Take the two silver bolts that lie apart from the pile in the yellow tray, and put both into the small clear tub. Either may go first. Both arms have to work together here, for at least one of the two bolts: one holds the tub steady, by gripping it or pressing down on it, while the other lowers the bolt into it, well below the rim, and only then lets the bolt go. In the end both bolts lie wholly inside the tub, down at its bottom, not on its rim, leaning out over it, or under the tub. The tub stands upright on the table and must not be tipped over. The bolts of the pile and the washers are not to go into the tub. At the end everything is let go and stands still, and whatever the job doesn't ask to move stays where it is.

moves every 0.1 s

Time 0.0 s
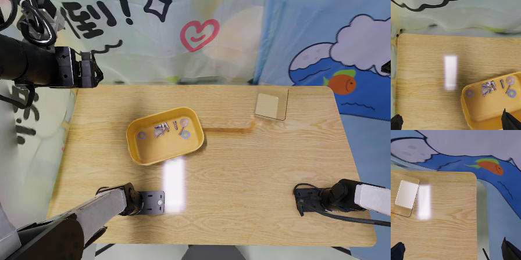C571 R611582312499589545600501500092 L434582310498589545600500503092

R482506497499498502495
R464512495497496504495
R443517492497496504490
R433516491499499502492
R431517491500502501488
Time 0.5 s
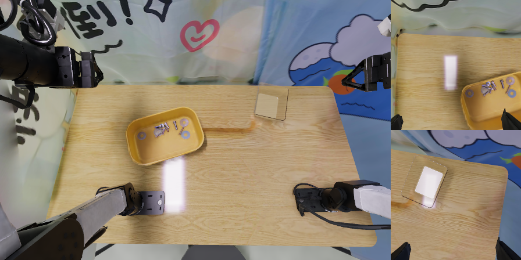C571 R593589310491592538599504513081 L434582310498589545600500503092

R435519493500505500491
R438520496500507499488
R438521498500508499492
R437524501500508498489
R436525501500507499492
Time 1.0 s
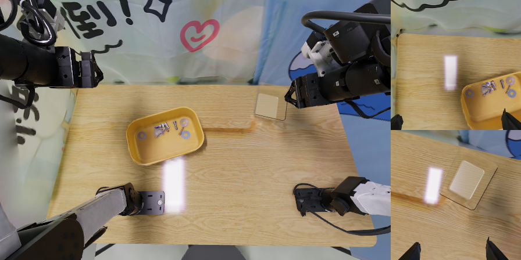C571 R561599306490593534598503520061 L434582310498589545600500503092

R434524502501506499488
R432521503502505500491
R427517505503504502488
R424511506504504504492
R423512505504503505488
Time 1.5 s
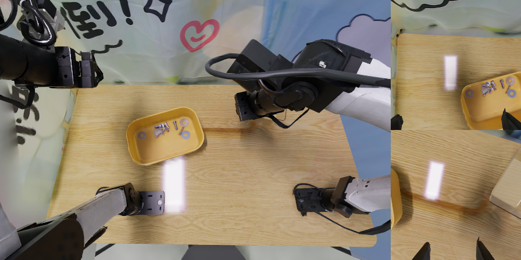C571 R528614303493595530597500523040 L434582310498589545600500503092

R422514505503502506491
R424517504503501505494
R427519504503501505500
R429521503503501505500
R431522503503501506500
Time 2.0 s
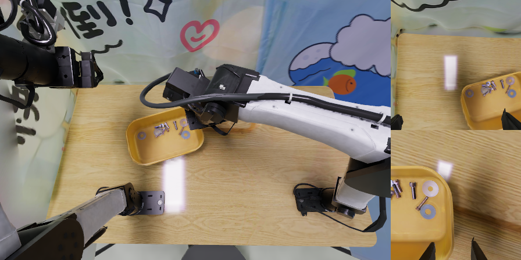C571 R499626302490595529596502527032 L434582310498589545600500503092

R437521503503501505500
R442520503502500505500
R458514502502501503500
R472510500501501502500
R484501500
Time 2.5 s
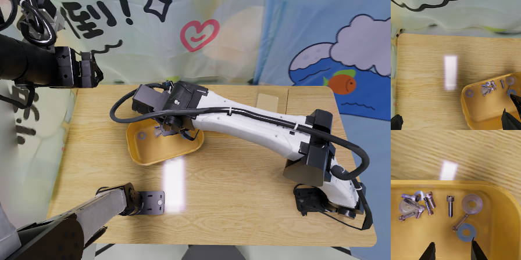C571 R482637302488595528596503529032 L434582310498589545600500503092

R489495501502502503500
R492494501502502503500
R493495501502501502500
R494496501
R493496501
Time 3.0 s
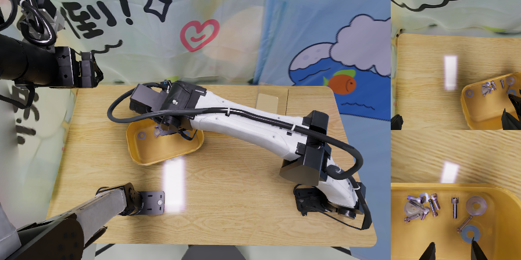C571 R480636302487595529596505529032 L434582310498589545600500503092

R495497500
R498499501
hold
R500500502
hold
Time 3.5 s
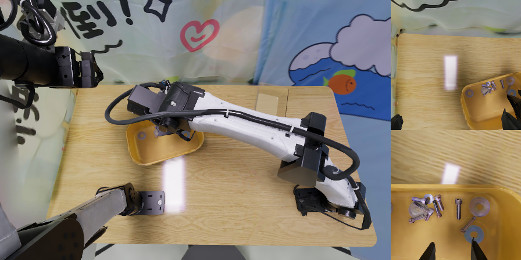C571 R479635302486595530596505528032 L434582310498589545600500503092

hold
hold
hold
R501507506499500499500
R502513511
R503527516495499497500
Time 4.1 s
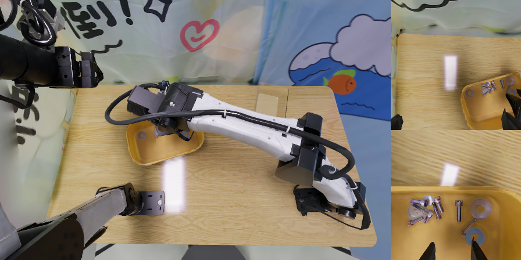C571 R478637303487595530596504528032 L434582310498589545600500503092

R504537521492498497500
R504537517492497497500
R504531509493497498500
R498519503496497501500
R495516500498497503500
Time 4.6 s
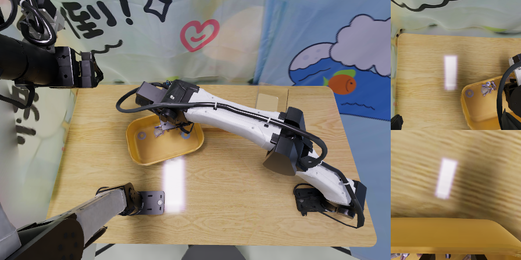C571 R479648309490596525596503527032 L434582310498589545600500503092

R498518499498497501500
R502515498497497500500
R500507499498497501500
R502507498497498500500
R504507496497498499500
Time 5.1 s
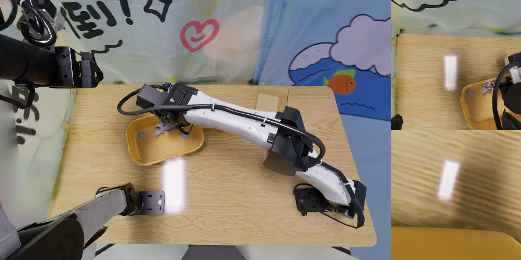C571 R477652310487596526596505528032 L434582310498589545600500503092

R504507496497498499500
R504507496497498499500
R504507496497498499500
R504506496497498499500
R504506496497498499500
R504506496497498499468
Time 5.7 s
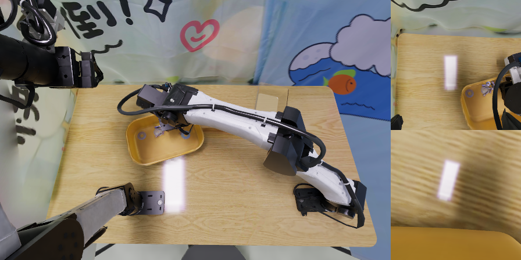C571 R478652310487596526596505528021 L434582310498589545600500503092

R503506495497498499468
R503506495496498499491
R504506495496499499491
R504505496497499499491
R501499495497499499491
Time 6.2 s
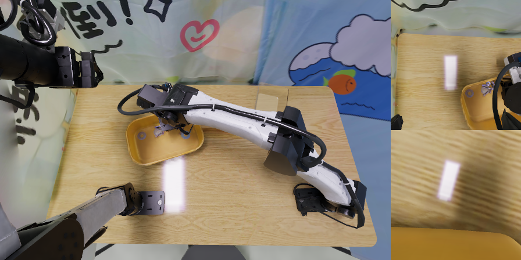C571 R477652310487596526596505529010 L434582310498589545600500503092

R498493495
R499474493499499503491
R497457496504500508491
R506434496505504511491
R512411496506509514491
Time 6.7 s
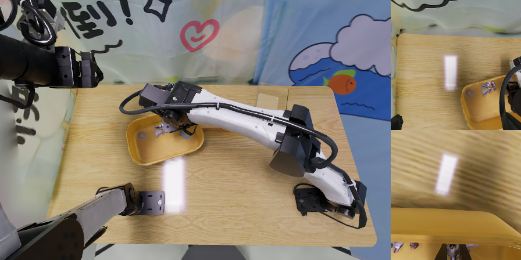C571 R482646307489597522596505528010 L434582310498589545600500503092

R531414503504517514491
R552431508501524510491
R569459514498528505491
R575478521497530502491
R576485521496530502491
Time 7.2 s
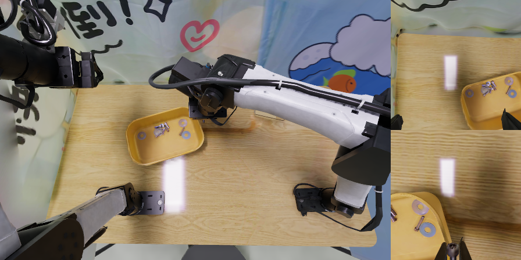C571 R506631309493597522600507500010 L434582310498589545600500503092

R573484520497529503491
R572481519497529504491
R571481519498528504491
R573484517497527503491
R574486515496527501491
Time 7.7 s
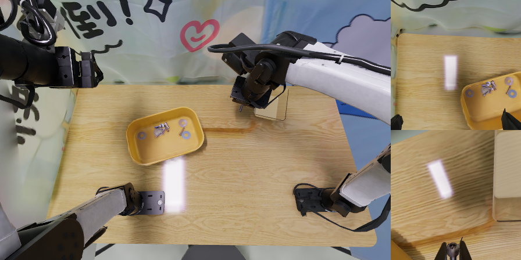C571 R538630318502599514592503462010 L434582310498589545600500503092

R570487513496525501491
R565488512497523501491
R550488507498518501491
R538488504499514500491
R520488501501508501491
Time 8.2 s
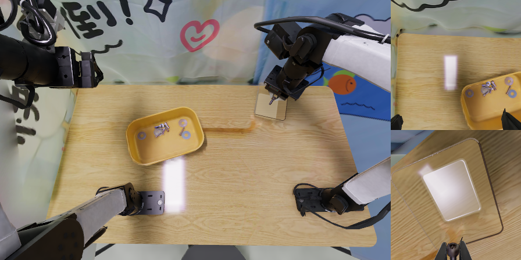C571 R562630322508600504579496439010 L434582310498589545600500503092

R508488500503504501491
R503487500504502502491
R502486501504502502491
R502486501504502502491
R502487502504502501491
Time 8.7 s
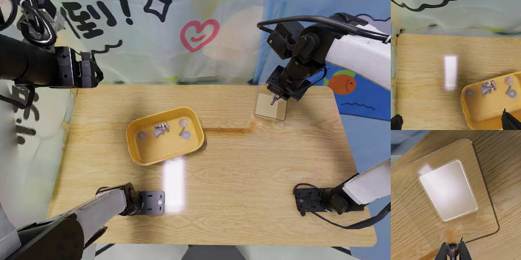C571 R562630321507600504579496438010 L434582310498589545600500503092

R502489502503502501491
R502493502
R501496503
R500497503
R499497503
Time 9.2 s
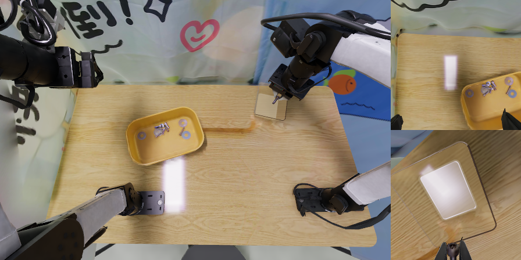C571 R563628321507600505578498437010 L434582310498589545600500503092

R499497503
R499497503
R500497502
R500498501
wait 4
R504510496499501499491
R507520492497502498491
R508540491496503498491
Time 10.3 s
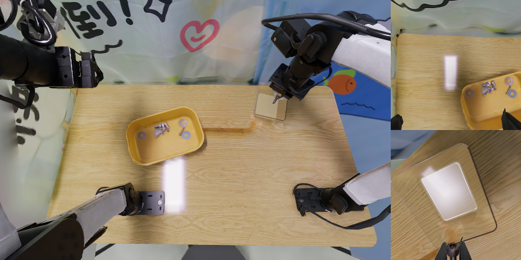C571 R563628322507600506577499437010 L434582310498589545600500503092

R508556494496503499491
R506558496497502499491
R504557497496501499491
R502548497496500499491
R502542496495500499491
